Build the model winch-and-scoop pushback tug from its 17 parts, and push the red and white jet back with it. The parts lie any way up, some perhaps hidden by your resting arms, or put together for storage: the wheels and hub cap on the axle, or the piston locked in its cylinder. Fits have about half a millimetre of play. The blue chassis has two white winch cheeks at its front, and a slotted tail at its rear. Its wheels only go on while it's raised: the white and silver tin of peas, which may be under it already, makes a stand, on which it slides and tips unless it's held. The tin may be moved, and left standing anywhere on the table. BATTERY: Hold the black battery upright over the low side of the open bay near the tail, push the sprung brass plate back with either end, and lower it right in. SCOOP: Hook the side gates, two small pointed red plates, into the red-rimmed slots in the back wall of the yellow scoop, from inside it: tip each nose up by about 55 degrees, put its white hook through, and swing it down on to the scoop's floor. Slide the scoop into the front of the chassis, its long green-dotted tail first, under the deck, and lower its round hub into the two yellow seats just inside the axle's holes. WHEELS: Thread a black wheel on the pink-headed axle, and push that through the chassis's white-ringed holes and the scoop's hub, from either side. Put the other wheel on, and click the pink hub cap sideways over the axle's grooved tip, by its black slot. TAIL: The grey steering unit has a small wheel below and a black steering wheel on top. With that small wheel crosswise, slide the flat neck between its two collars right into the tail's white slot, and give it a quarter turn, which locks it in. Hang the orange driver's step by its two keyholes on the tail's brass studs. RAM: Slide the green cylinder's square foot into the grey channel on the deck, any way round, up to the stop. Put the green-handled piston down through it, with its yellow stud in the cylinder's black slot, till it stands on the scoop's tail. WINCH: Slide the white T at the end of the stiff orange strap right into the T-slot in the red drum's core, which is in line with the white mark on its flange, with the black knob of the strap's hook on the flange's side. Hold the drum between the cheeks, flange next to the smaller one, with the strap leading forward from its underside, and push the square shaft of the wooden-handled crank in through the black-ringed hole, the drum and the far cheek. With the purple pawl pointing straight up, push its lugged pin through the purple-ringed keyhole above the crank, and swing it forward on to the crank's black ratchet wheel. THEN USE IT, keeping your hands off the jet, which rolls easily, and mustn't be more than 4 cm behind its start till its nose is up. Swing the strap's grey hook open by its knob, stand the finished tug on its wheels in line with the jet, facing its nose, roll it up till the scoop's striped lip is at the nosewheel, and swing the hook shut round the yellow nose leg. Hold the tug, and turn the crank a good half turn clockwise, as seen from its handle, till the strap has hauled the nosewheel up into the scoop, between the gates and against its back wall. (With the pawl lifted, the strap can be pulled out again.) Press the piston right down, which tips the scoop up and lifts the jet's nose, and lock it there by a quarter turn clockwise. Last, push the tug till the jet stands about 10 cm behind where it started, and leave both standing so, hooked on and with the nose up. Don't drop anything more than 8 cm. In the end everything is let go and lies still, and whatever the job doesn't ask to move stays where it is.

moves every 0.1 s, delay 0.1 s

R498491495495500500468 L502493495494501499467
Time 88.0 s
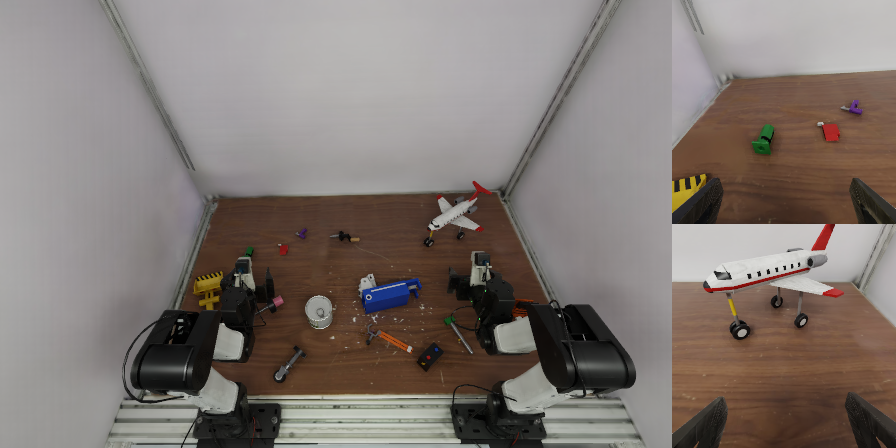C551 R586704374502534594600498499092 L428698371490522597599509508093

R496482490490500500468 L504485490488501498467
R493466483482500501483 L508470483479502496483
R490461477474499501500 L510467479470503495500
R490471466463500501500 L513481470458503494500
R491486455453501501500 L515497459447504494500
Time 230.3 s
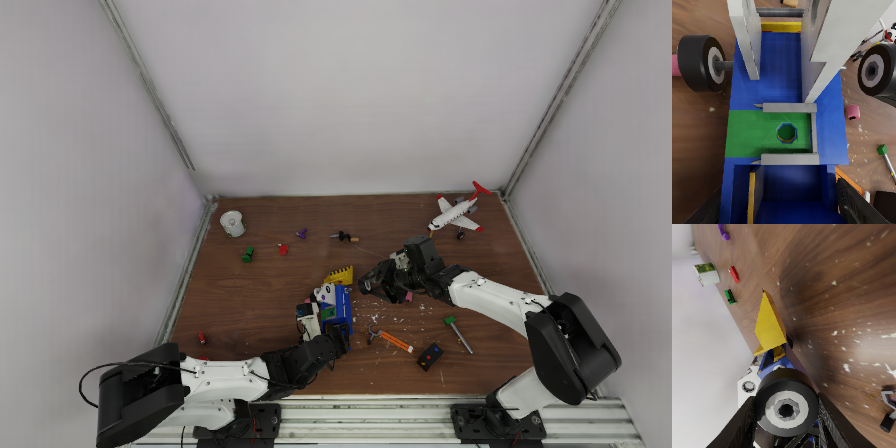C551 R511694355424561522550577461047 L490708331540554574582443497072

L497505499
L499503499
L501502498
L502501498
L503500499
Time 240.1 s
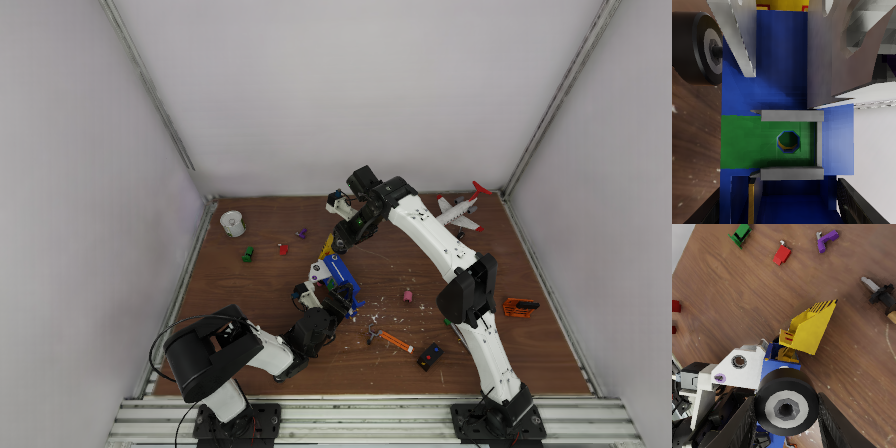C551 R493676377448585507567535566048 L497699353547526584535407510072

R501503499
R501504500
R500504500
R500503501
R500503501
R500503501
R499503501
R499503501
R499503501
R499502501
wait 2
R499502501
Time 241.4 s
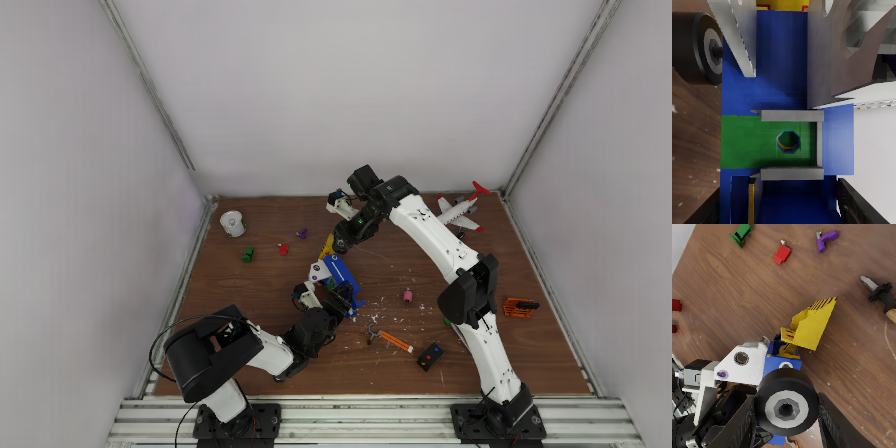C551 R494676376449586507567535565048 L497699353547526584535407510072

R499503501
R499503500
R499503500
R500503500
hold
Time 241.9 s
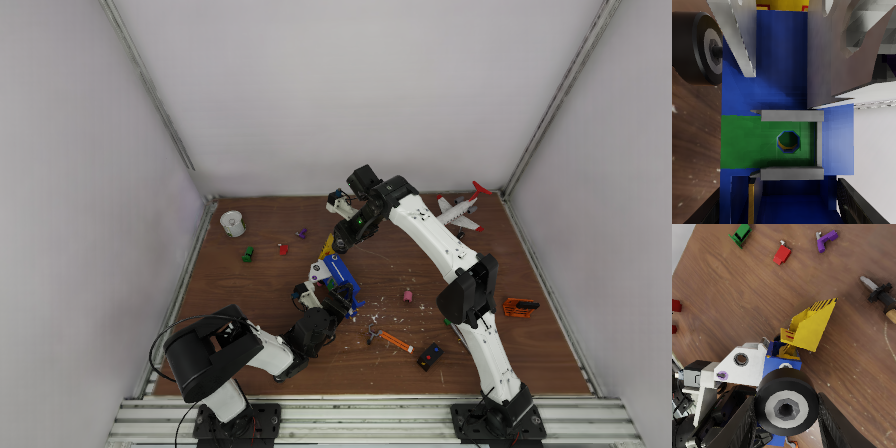C551 R494677377449586506567535565048 L497699353547526584535407510072

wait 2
R499501500
R499503499
R498505499
R496508499
R495506499
R494504500
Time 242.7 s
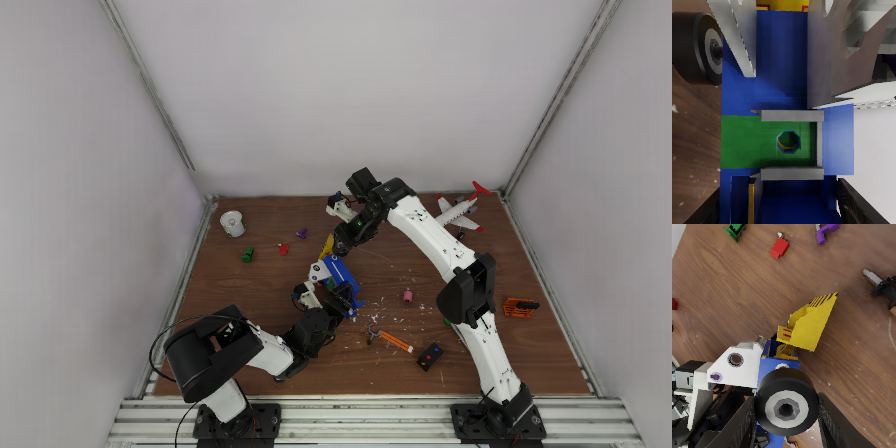C551 R494680376450587505568536564048 L497699353547527584535407510072

R495501500
R496500499
R496500498
R497501497
R497503496
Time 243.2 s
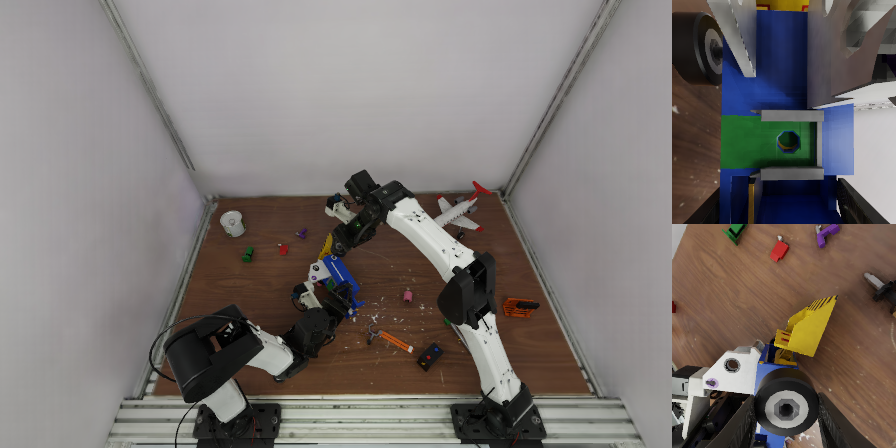C551 R492681377449586506567535565048 L497699353546527585535407510072

R497504495
R497505495
R496506494
R496506494
R497507494
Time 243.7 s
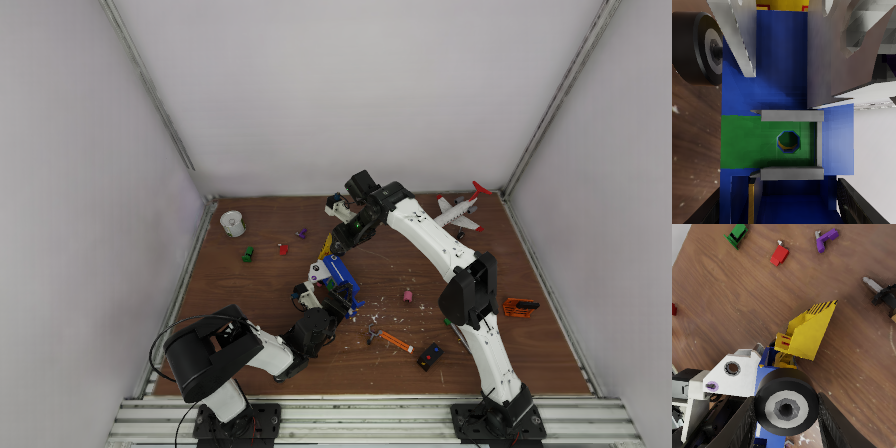C551 R492681378448585507567535565048 L497699353546527585535407510072

R497507493
R497507493
R497507493
R497507493
R498507494
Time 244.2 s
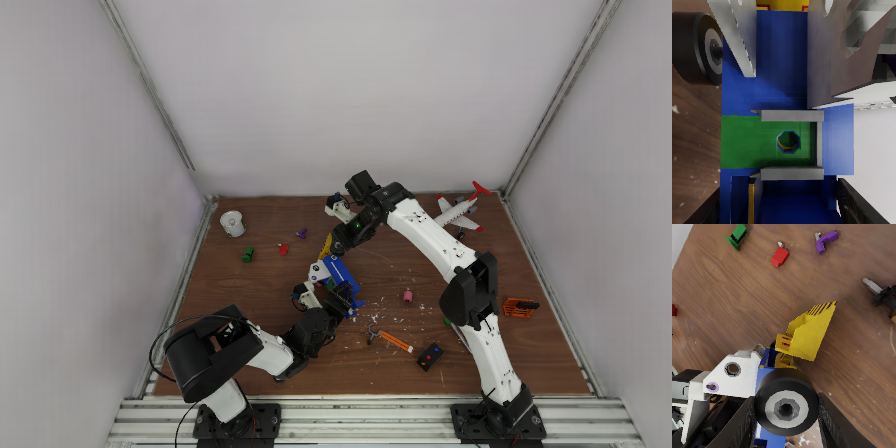C551 R492681378448585508567535565048 L497699353546527585535407510072

R498507494
R498507494
R499507494497499499490
R500508494497499499490
R500508494497499499490
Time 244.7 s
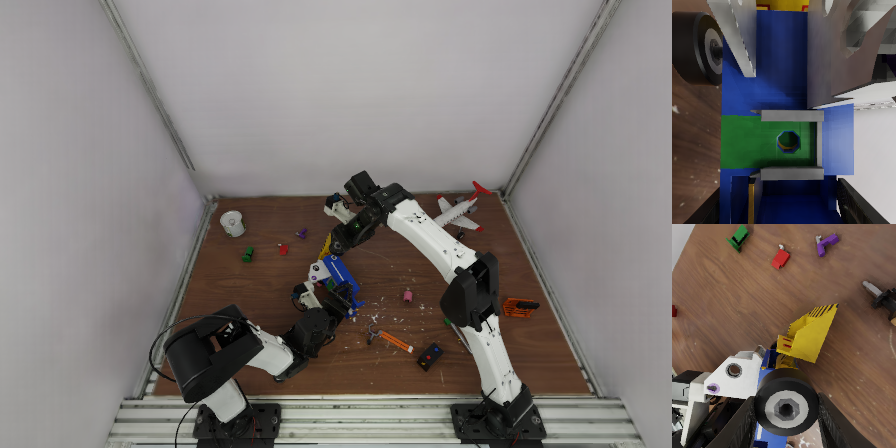C551 R491680378448585509567535566048 L497699353546527585535407510072

R500508494497499499490
R500508494496499498490
R500508494496499498490
R500506494496499498490
R501504494496499499490
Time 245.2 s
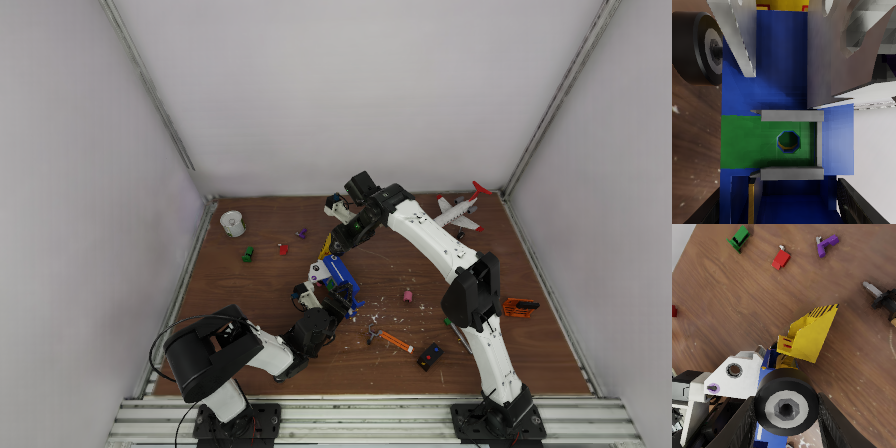C551 R491680377447585509567535566048 L497700353546527585535407510072

R501501495496499499490
R502500496496499499490
R503498496496499500490
R504497496497500500490
R504497497
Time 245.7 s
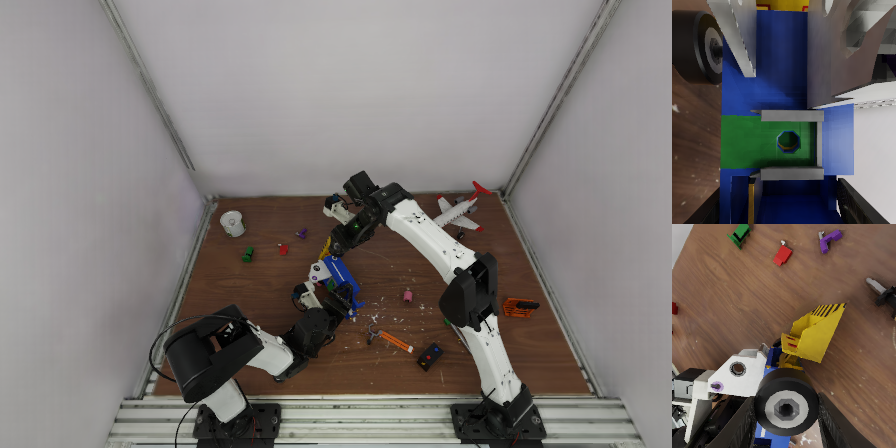C551 R491680376448585508567535566048 L497700353547527584536407510072

R503497497
R504497498
R504497498
R503497498
R503497498
R503497500
R501496502
R500496503
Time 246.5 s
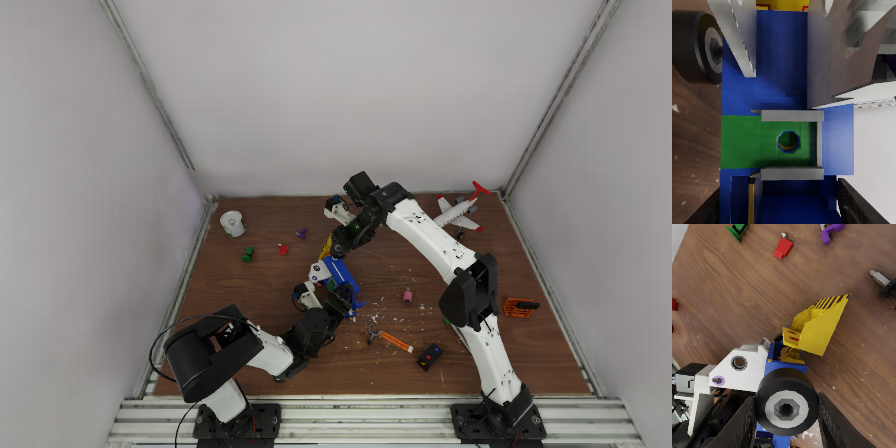C551 R492680375449586505567536565048 L497700353547527584536407510072

R500497503
R500497504
R501497504
R501498504
R501498504
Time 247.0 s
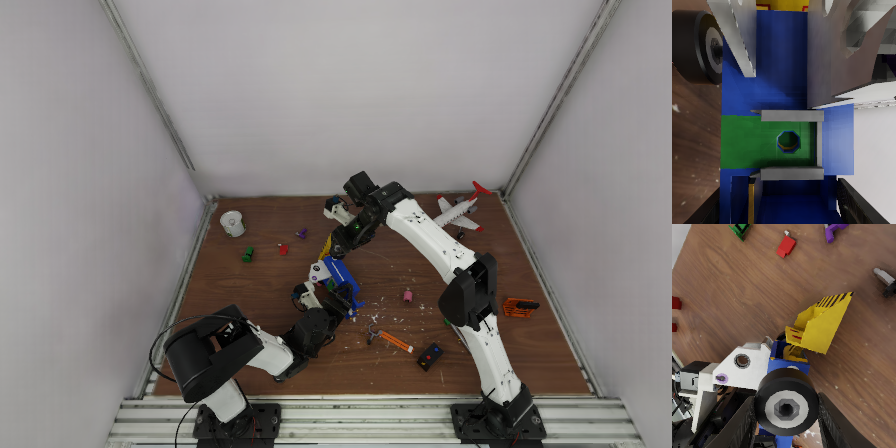C551 R492680374449586504567537565048 L497700353547527584535407510072

R501498504
R501498504
R501498504
R501498504
R502498504502501502490
R502498505
R503499504
R502498503
R502498501
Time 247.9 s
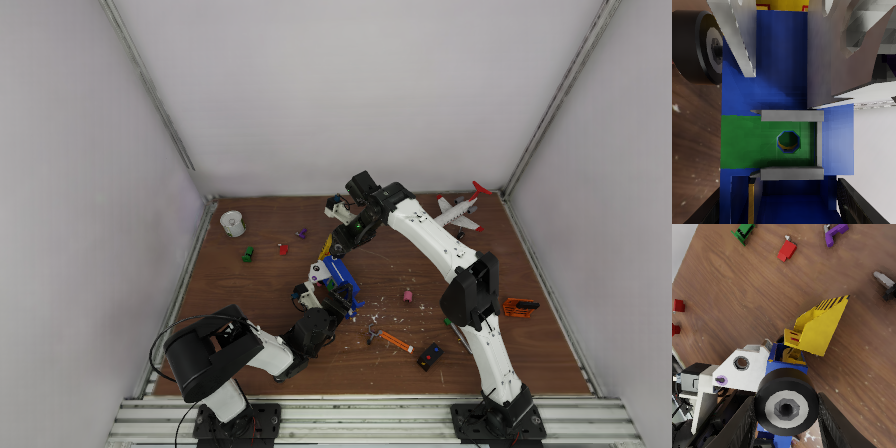C551 R492680375446584504566539565048 L497700353546527584535407511072

R502498500
R502498500
R502498500
R502498500
R503498500
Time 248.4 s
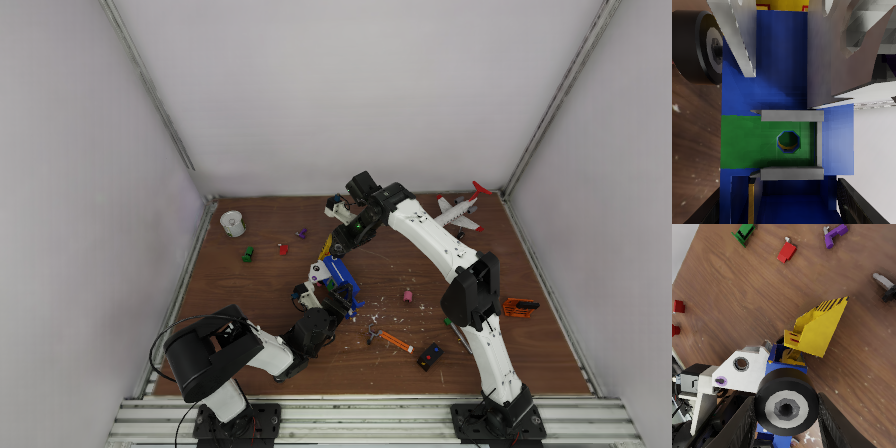C551 R492680376446584505566538565048 L497700353546527584535407511072

R502498500
R501496500
R500494500
R500494500
R500494500
R500494500
R500494500
R500494500
R500494499
R499495500
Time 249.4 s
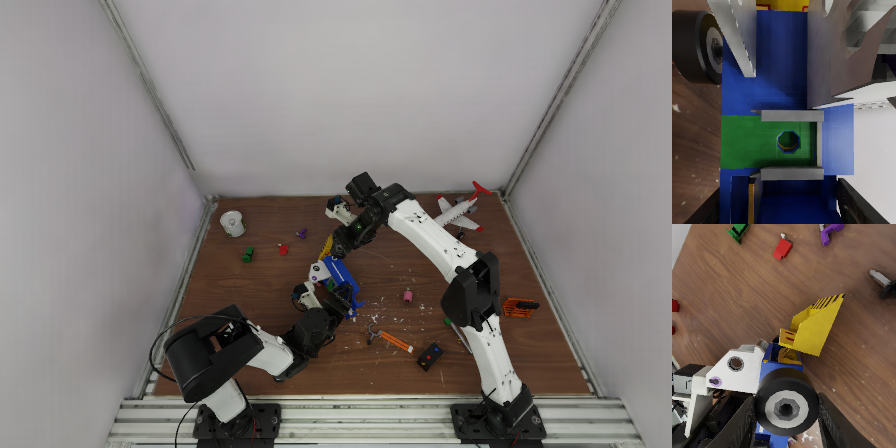C551 R492681376448585505567537564048 L497700353546527584535407511072

R499496500
R499498501
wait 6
R499501500
R498501500
R498502500
R498502500
R498503500
R498503500
R499504500
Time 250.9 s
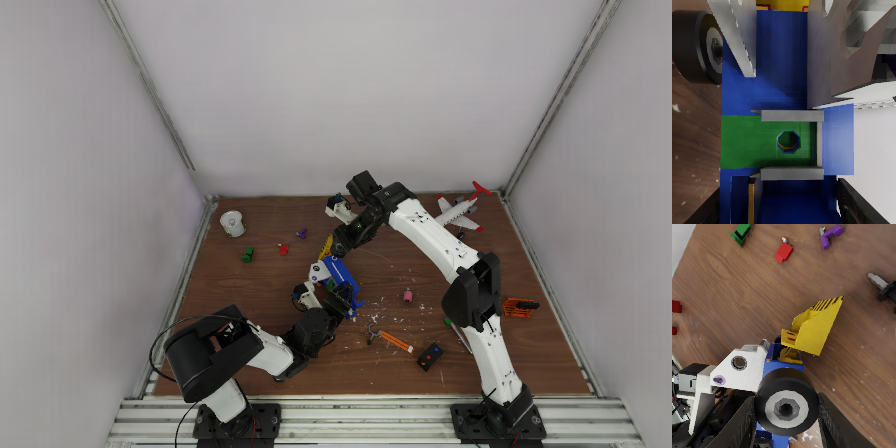C551 R492680376447585506567537565048 L497700353546527584535407511072

R499505500
R499506500
R499507499
R499507499
R499507498
